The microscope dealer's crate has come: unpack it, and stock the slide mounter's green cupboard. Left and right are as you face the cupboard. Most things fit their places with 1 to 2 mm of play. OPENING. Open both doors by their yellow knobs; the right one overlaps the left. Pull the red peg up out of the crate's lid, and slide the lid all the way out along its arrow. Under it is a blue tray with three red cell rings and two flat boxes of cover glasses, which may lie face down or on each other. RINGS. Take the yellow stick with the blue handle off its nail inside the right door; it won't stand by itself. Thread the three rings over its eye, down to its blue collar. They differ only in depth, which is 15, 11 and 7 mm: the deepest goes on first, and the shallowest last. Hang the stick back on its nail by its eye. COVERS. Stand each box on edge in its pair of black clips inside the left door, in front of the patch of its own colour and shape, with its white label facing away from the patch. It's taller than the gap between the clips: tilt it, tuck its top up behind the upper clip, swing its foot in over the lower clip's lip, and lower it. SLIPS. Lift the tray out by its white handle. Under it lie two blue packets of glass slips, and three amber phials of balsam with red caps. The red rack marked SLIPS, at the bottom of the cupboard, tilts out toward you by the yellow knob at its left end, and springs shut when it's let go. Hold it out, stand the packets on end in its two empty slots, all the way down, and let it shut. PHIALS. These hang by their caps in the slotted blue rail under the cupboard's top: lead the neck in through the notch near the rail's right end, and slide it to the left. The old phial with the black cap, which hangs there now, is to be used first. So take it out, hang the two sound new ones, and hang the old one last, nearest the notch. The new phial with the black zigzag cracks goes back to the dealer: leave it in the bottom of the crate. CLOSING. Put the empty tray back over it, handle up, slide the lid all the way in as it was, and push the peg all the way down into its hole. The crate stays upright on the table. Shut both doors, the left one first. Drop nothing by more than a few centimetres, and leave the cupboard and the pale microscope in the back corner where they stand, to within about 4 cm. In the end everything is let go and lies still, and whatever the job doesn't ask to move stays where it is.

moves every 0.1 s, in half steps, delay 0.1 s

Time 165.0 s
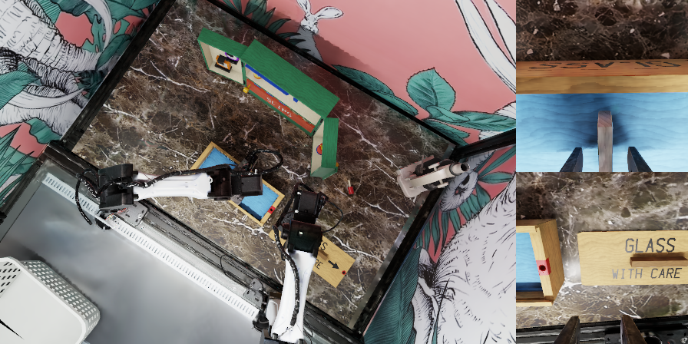C583 R525765244504600503578499437029 L481794276511598513581499441032

L503504503501500499484
L501502501501500499484
L501500501501500499486
L501500501500500500490
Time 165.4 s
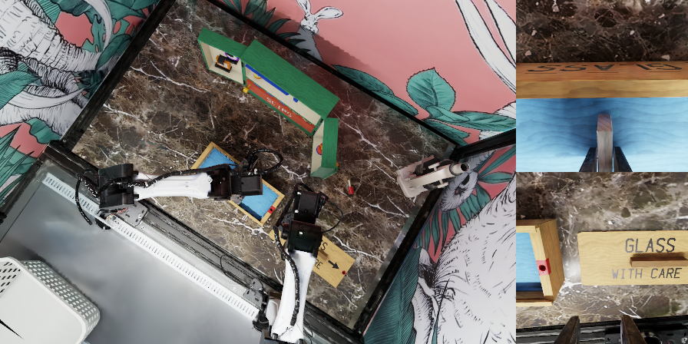C583 R525765244504600503578499437029 L481794276512598513581498441009

L500500500500500500493
L500500500500500500495
L500500500500500500495
L501500501
L500500500
L500500500
hold
L500488500
L499476501
L500466500
L503454500
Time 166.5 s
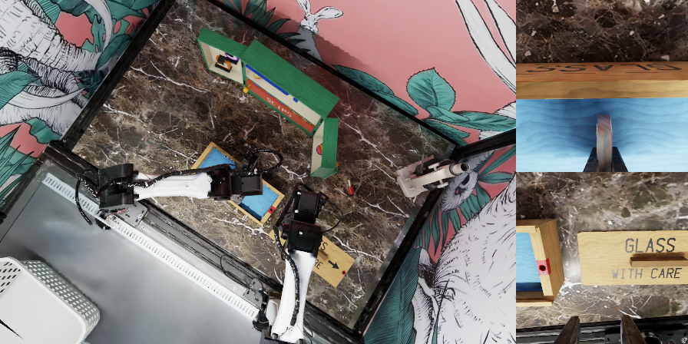C583 R525765244504600503578499437029 L481794276511598513581499441009

L504448501
L501446501
L500436500
L500426500
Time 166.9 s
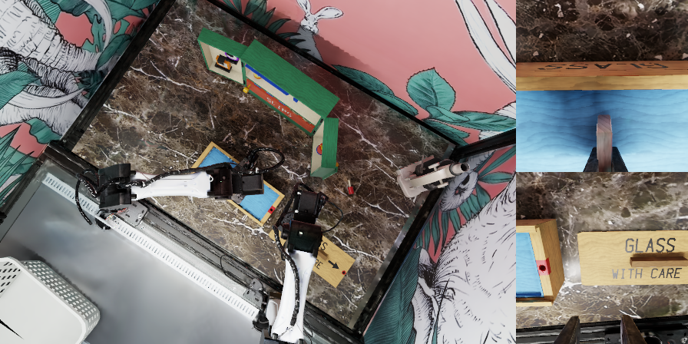C583 R525765244504600503578499437029 L482789276511599513581499441009

L500414500
L499408501
L494428500
L489452500
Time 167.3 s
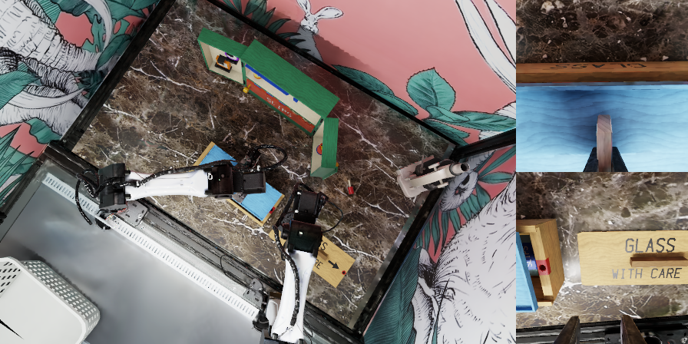C583 R525765244504600503578499437029 L484779276513598513581497441009

L458470511
L435472525
L421472534
L424468539503502492492
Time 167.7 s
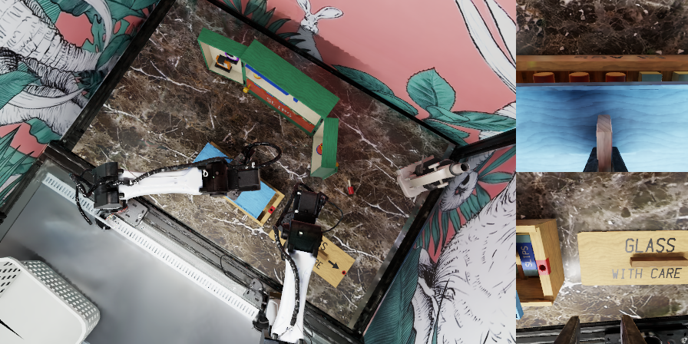C583 R525765244504600503578499437029 L476780279508599513582501442009

L431470535501504490492
L435478531501506490492
L433480532501506493492
L432482534501508493492
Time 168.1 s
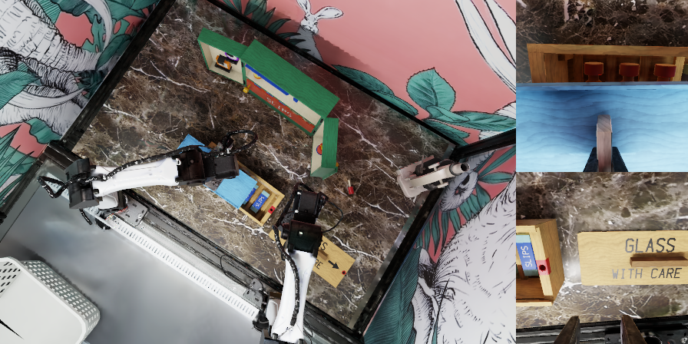C583 R525765244504600503578499437029 L462778285508599513583501444009

L436482532501508493492
L433482532501508493492
L432482531501508493492
L432484531501508493492
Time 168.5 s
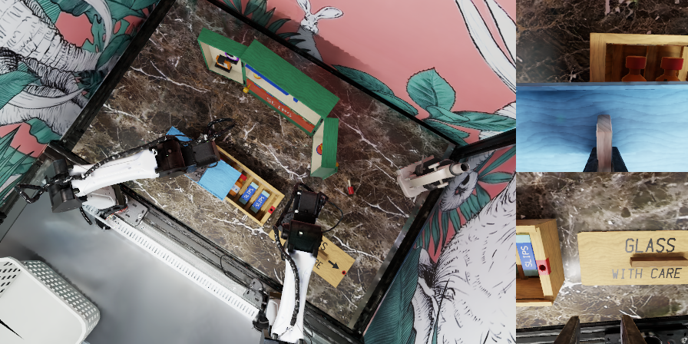C583 R525765244504600503578499437029 L449778292508599513583500445009

L432484531501510493492
L429486531501510493492
L432488528503512494492
L431488530503512494492
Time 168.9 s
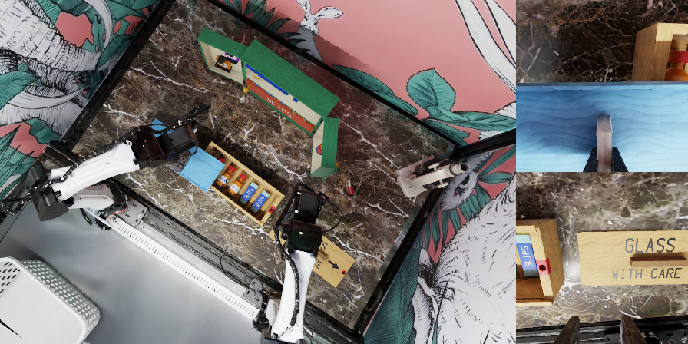C583 R525765244504600503578499437029 L437777298509599513584499446009

L431488530501512496492
L432490528501512496492
L429494525500514497492
L429498525500516497492
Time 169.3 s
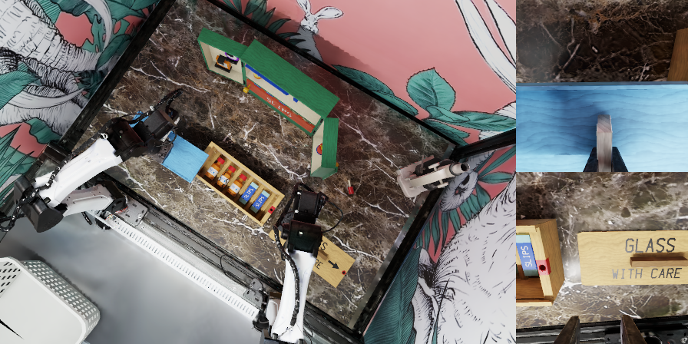C583 R525765244504600503578499437029 L424777305511598514585498447009

L431500524501516499492
L450524515501516499492
L469548508501518496492
L490570504503516494492
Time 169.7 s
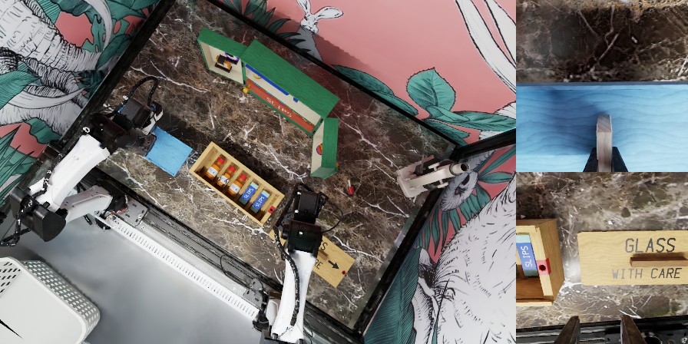C583 R525765244504600503578499437029 L412782308508599511584499446009

L506572508506512492492
L518542516510510490492
L523528520511508489492
L523522523511506489492
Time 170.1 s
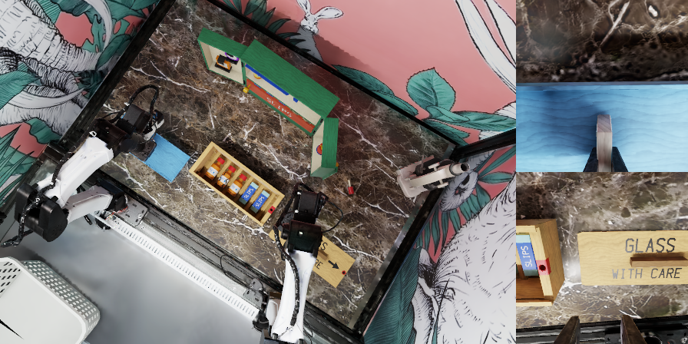C583 R525765244504600503578499437029 L411792308508599510582499443009

L517532514508504492492
L514536511507504493492
L514522511507504493492
L514514514507504493492
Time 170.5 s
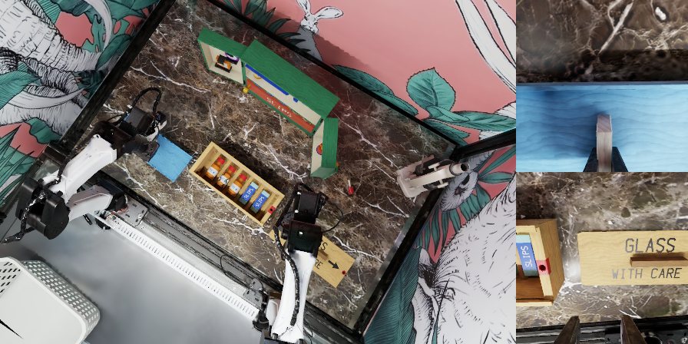C583 R525765244504600503578499437029 L411799307509599510582499443009

L516512516507504493492
L514516511506504494492
L511516508506502494492
L511512508506502494492
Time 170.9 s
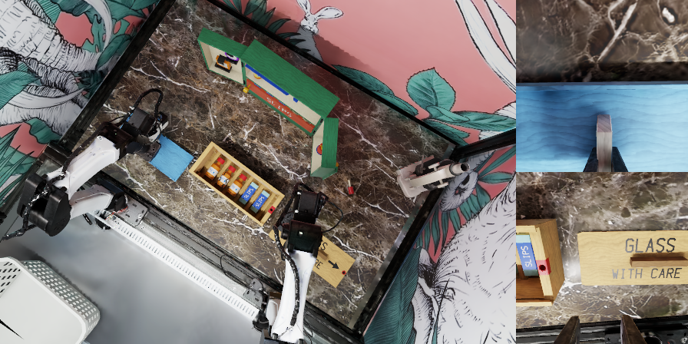C583 R525765244504600503578499437029 L411802308509599511582499442009

L511510508506502494492
L511510508506502494492
L510512507506502494492
L510506507506502494492
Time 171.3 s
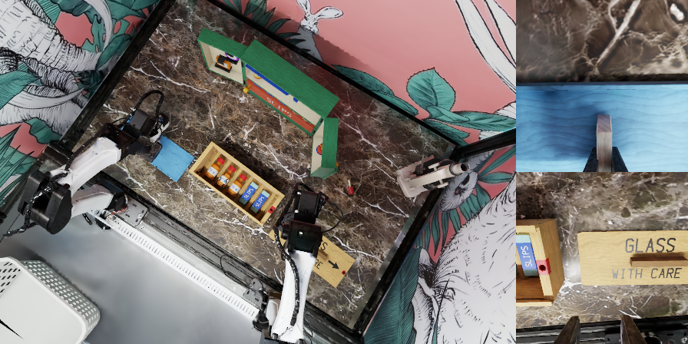C583 R525765244504600503578499437029 L412805309511599512582498442009

L508504506503504494492
L506502503
L504502501
hold
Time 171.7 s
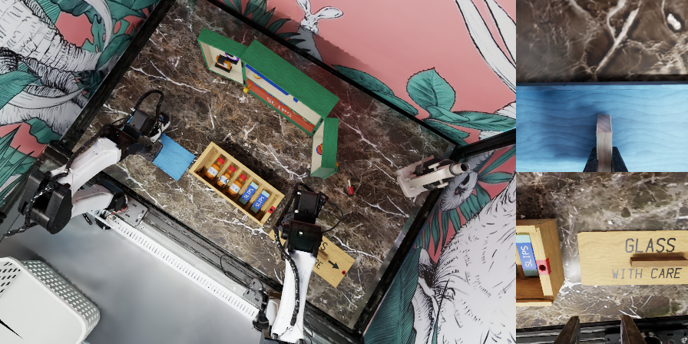C583 R525765244504600503578499437029 L412805309512598513582498442009

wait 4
L503502500
hold
hold
L503502500
L503502500
R475504517500498500505 L503502500501502499522
R450508532499498501505 L504502499501502499522
R436512547 L503500500500502500517
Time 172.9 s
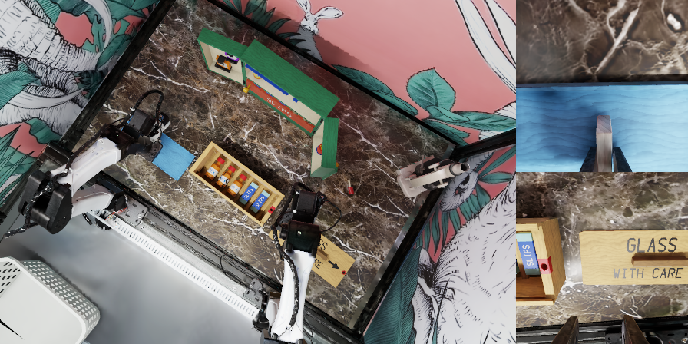C583 R521765245503600502580499440033 L412806309512598513581498441029

R436512555 L506468503
R436508561504508499500 L510442504501500499500
R441506559504510499500 L511422506
R441506559506510497500 L528424511510498493500
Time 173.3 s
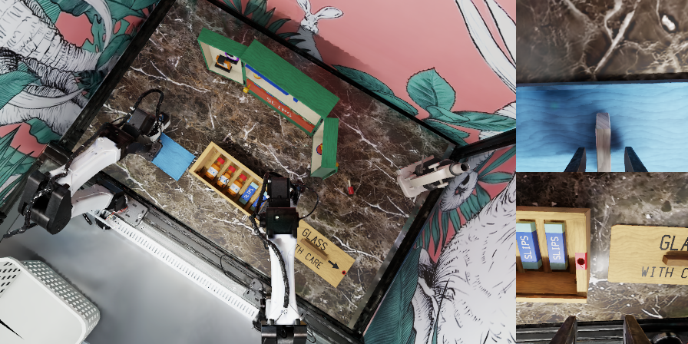C583 R510768252502600501581499442033 L413802310513598514581498441029

R441508559504510499500 L542436511513498490500
R442508558504510499500 L552450513513496490500
R441508559506510497500 L564456527517492486500
R441510559504510496500 L573460540524490482500
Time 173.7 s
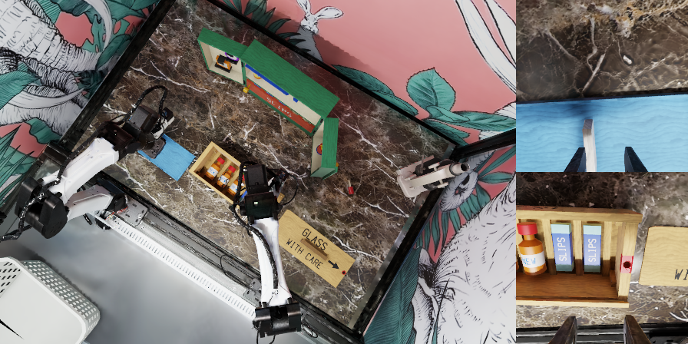C583 R499770260502600501581499442033 L420794312518596519578497438029

R441510556503508497500 L576468545525490480500
R462524544503508497500 L581468552530490479500
R483534528501508496500 L588462560533488476500
R497540517501508496500 L589458561534488475500
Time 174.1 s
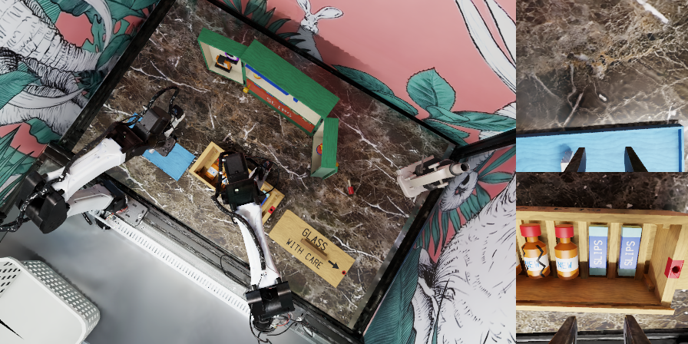C583 R489773267501600502581500441033 L431792315525593527578497437029

R503540511500506494500 L593454565534488472500
R504536507500504494500 L595452567534488472500
R506528508501504496500 L593452565534488472500
R506520508501502496500 L595450564535488470500
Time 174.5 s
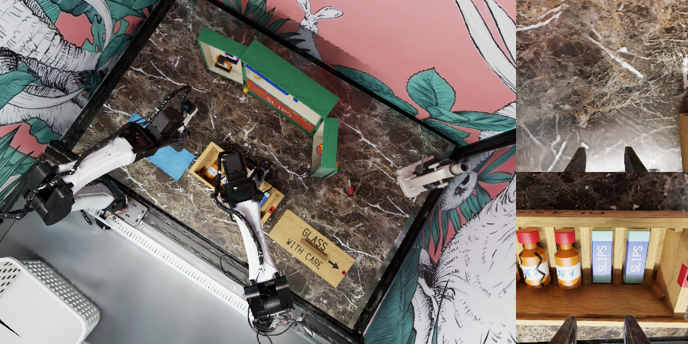C583 R488777268501600502580501439033 L443791321534586538578497437029

R506514506500502494500 L595448564537488469500
R506510506500502494500 L593446562535488470500
R507510501500502494500 L597442564537490469500
R507510501499502493500 L599438565537490466500
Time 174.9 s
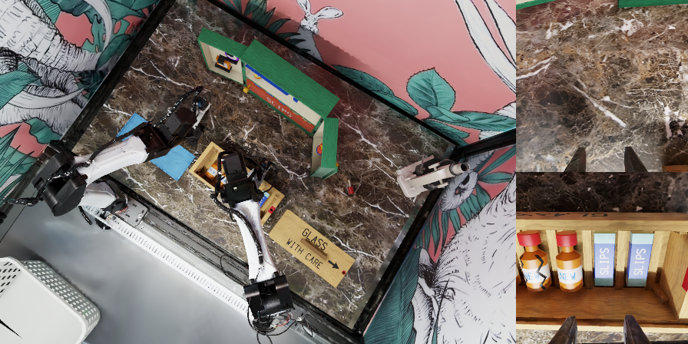C583 R488778269501600503580501439033 L455789327541578548578498437029

R507510501499502493500 L595438561535490468500
R507508501499502496500 L596438560535490468500
R507506501 L595436558534490466500
R504502501 L588438554533490468500
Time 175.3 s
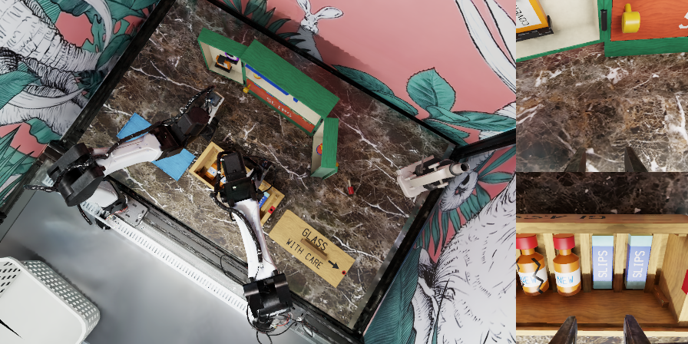C583 R489779269502600503579500439033 L468787334548566558578499437029

R503502500 L568442545528490472500
L558446541523492475500
L549452538520492477500
L547458535518494482500
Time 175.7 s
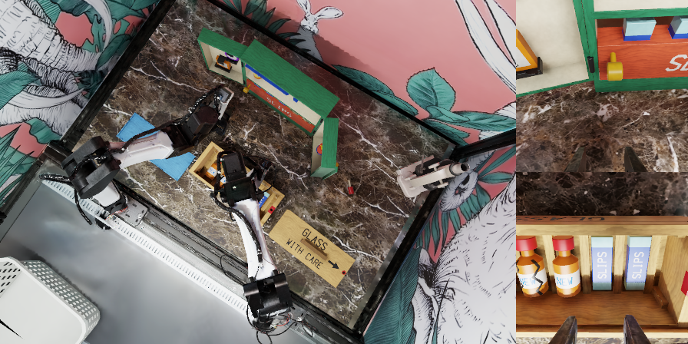C583 R489779269503600503579499439033 L477785340552555565579498438029

L540462531516494484500
L534464525514494486500
L534464523513496487500
L527466518511496489500
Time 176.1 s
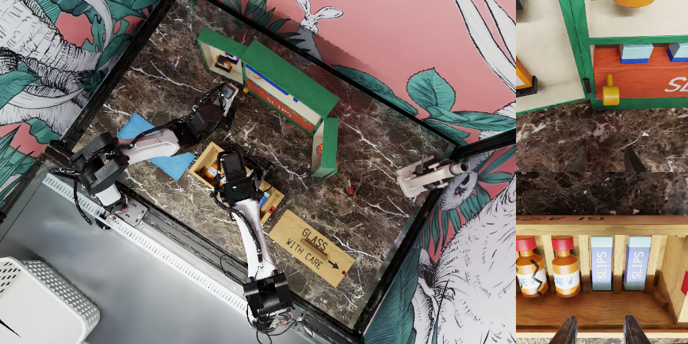C583 R489779269503600503579499439033 L481784342553552567579498439029

L524470518510496490500
L523474520508496492500
L523476523507496490500
L520474520507494490500
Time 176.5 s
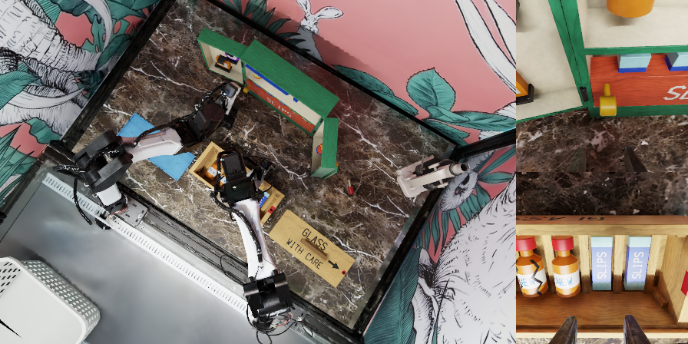C583 R489779269503600503579499439033 L483784344554550567579498438029

L517472514506496492500
L516470510506496492500
L514472511506496492500
L513474510506496492500
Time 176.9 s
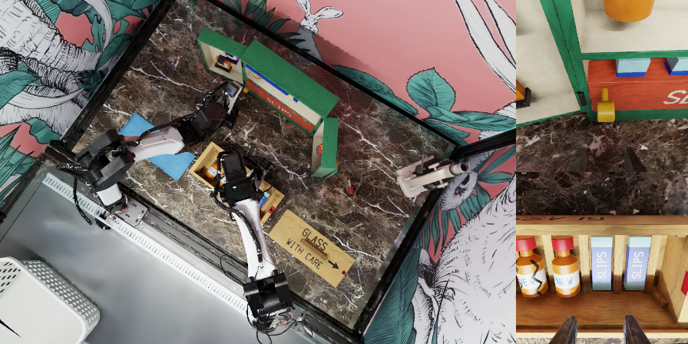C583 R489779269503600503579499439033 L484784344554550568579498438029

L513474510506496492500
L510478510504496493500
L504484507504496496500
L501494504
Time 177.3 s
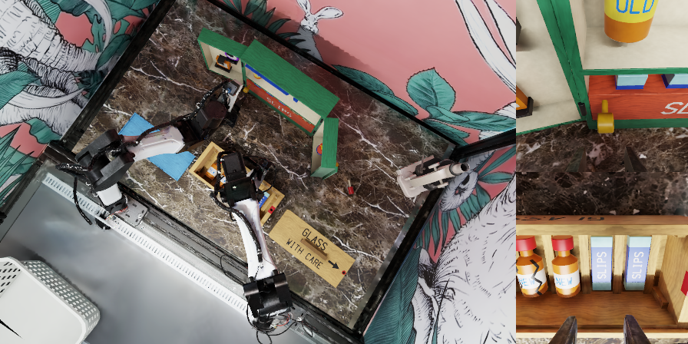C583 R489779269503600503579499439033 L485781346555547569579497439029

hold
hold
hold
hold
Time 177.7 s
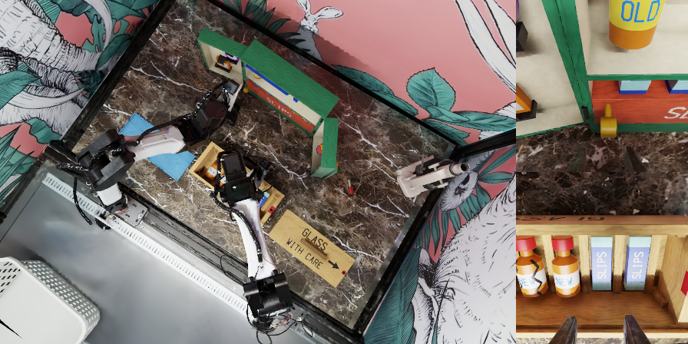C583 R489779269503600503579499439033 L485781346554546570580498440029

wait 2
R503524503 L507504504
R507548504500502500500 L514510511
R507566507 L520514520
R507568513 L520516523
R503544520506500500500 L511510517
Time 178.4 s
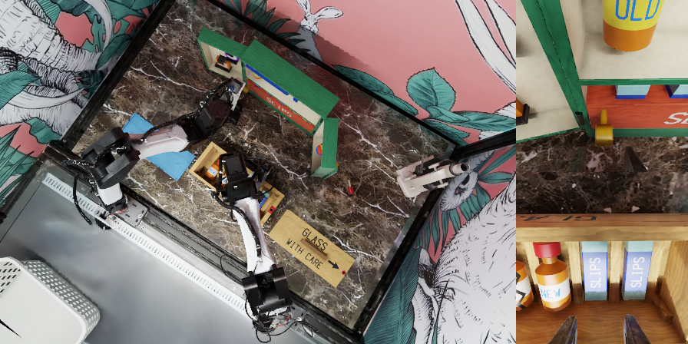C583 R490787268504600500579497439033 L487783348554546570580498440029

R501534521508500500500 L511506514
R501530521508500500500 L510504516
R503534514506500500500 L511506517
R504526513 L506506514
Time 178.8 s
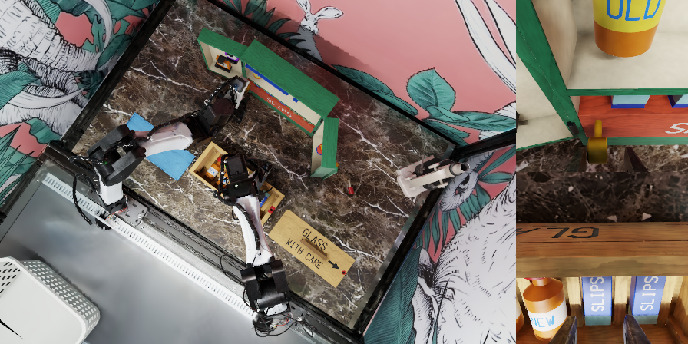C583 R490794269504600501579498438033 L490784349554546570580498440029

R504522513 L500506508
R504516513 L499502507
R504518510 L497500506
R504518507 L499502504
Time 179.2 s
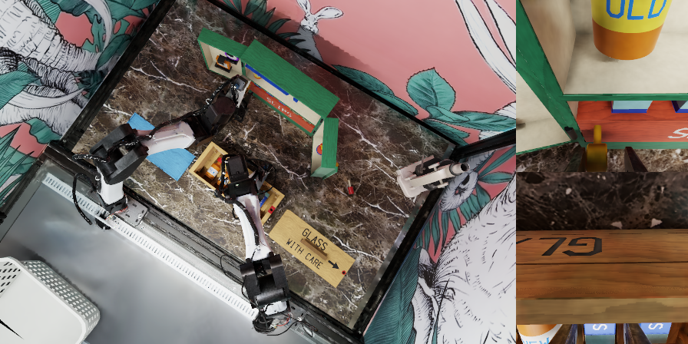C583 R490798270503600502578499438033 L490785350554546571580498440029

R506518506 L499502504
R506516506 L499502504
R506514506
R504508507 L501502501500502500495
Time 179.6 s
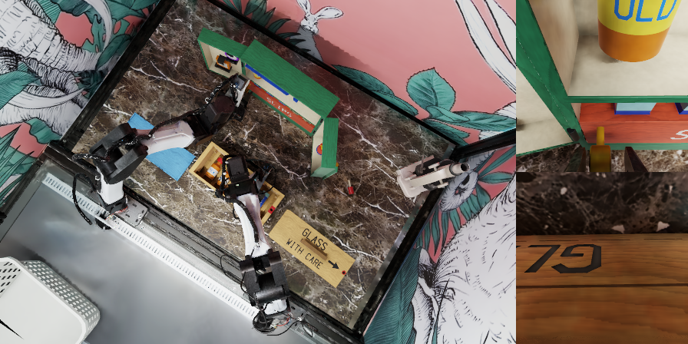C583 R490801270503600502578499438033 L490785351554546570580497440029

R504504507 L500500500500502500495
R504500504 L500500500500500500494
R504500504 L500498500500500500494
R504500504 L500498500500500500494
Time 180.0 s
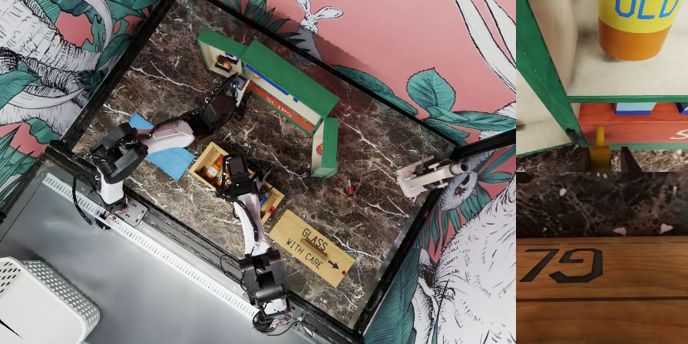C583 R490802270503600502578499438033 L490785351555546570580497440021

R504500504 L500498500500500500494
R504500504 L500500500500500500494
R504500504 L501498499500500500494
R504500504 L503498497500500500494
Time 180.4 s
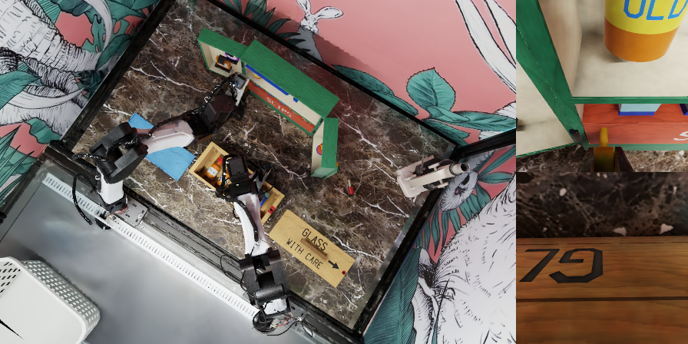C583 R490802270503600502578499438033 L490785351554546570580497440014

R504500504 L503498497500500500495
R504500504 L501500499500500500495
R504500504 L500500500500500500507
R504500501
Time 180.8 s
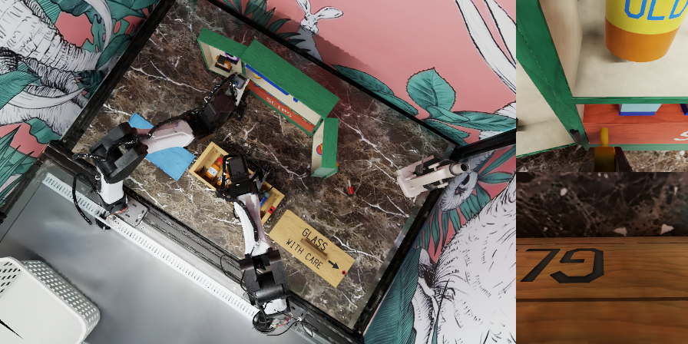C583 R490802270503600502579499438033 L490785351554546570580497440014

R504500501
R504500501501500499495
R504500501501500499495
R503500503501500499494
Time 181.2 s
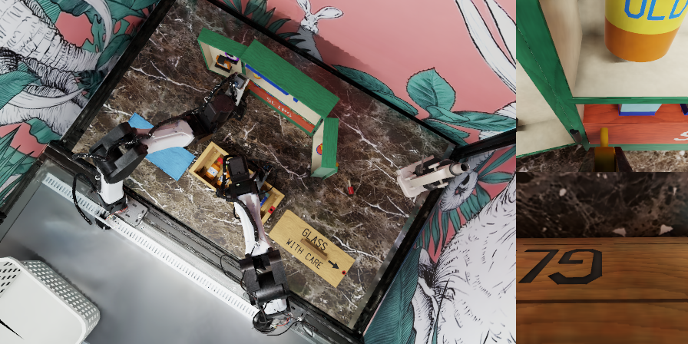C583 R491802270503600502578499438029 L490785351554546570580497440014

R497500500501500499494
R496500499500500500494
R494500497499500501494
R496500496499500501495
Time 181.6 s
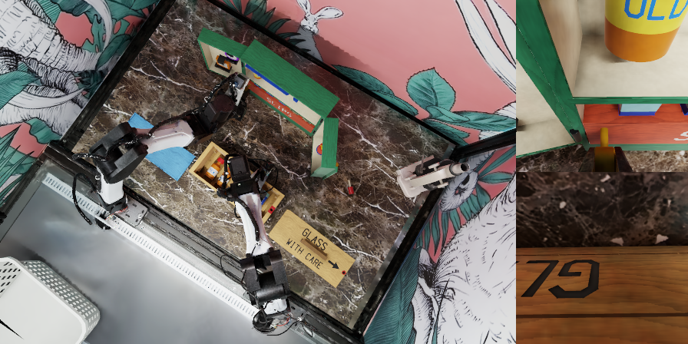C583 R491802271504600503578499438025 L490785351554546570580497440014

R496500496500500500495
R496500496499500501507
R497500497
hold
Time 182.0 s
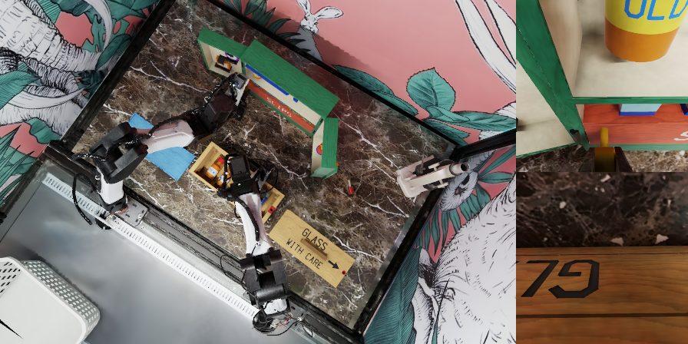C583 R491802271504600503578499438025 L490785351554546570580497440014

hold
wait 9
R494470494500500500490 L500500500500500500490
R493438493
R492408492
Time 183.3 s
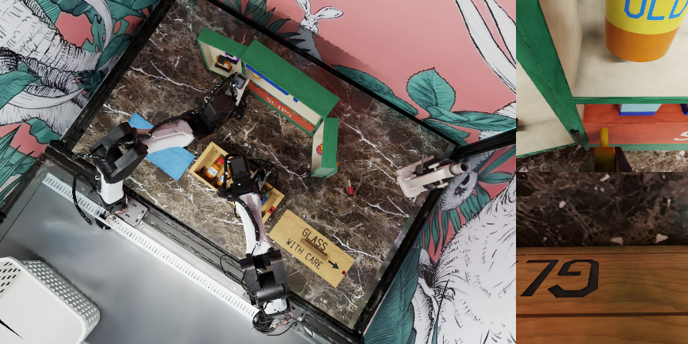C583 R491801270504600502578498438025 L490785351554546570580497440014

R492382497
R494360497507500501490
R497354489
R533388465501494499490
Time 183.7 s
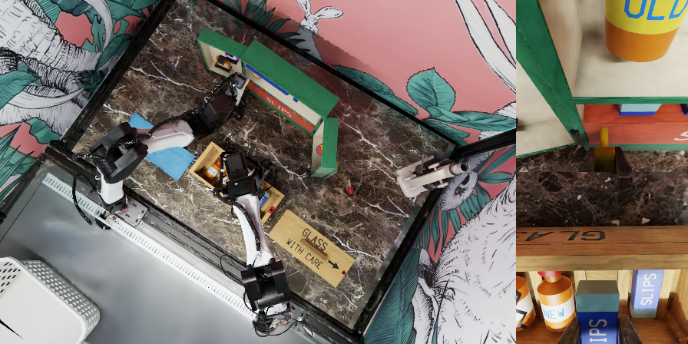C583 R489787271503600503578499438025 L490785351554546570580497440014

R569426439499490499490
R602468418497482497490
R617494420500480497490
R612506428504472499490
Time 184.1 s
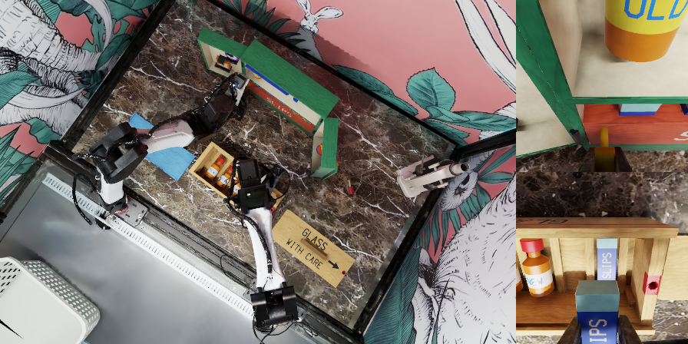C583 R500778262503600501579498439025 L490785351554546570580497440014

R606508442508468500490
R605506452511466500490
R605508455513464499490
R605510452513464499490
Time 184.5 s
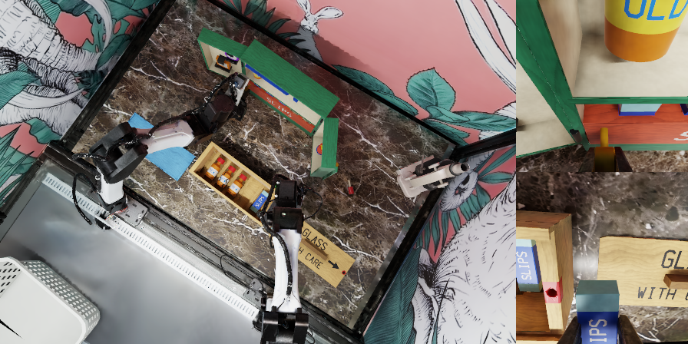C583 R521783247502600498584497446025 L490785351554546570580497440014

R606510451513462499490
R612514468513462499490 L494504492
R616516483513460496490 L490510484
R607524531513462496490 L484518479
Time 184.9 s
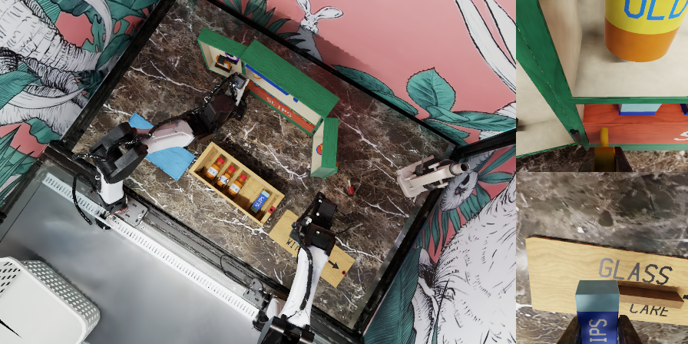C583 R539786237501600499589499454025 L490785351554546570580497440014

R597532569510466496490 L482524473
R582528613510470496490 L479530470
R575518637516478493490 L477538469
R571512642517486492490 L477544469494500506490
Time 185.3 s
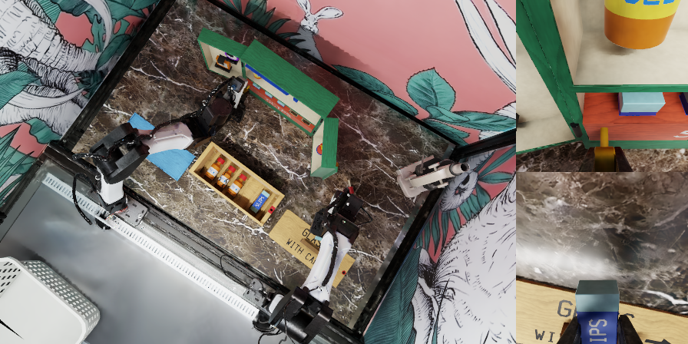C583 R551794245499600497593499463025 L489786350555543571580497440014

R565514639513490493490 L476550467492500506490
R552520617511492494490 L480548472492500506490
R542524599510494496490 L482544473490500507490
R524524558508496497490 L484540479490500507490
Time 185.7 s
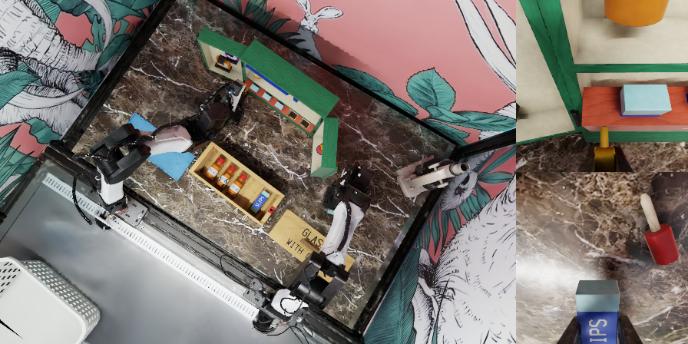C583 R561799265502600501594499467025 L488788349556541572580497440014

R514524537507496499490 L484538479490500507490
R508512523507498499490 L484538479490500507490
R506502520508498497490 L484538479490500507490
R504502518506498497515 L487536482490500507490
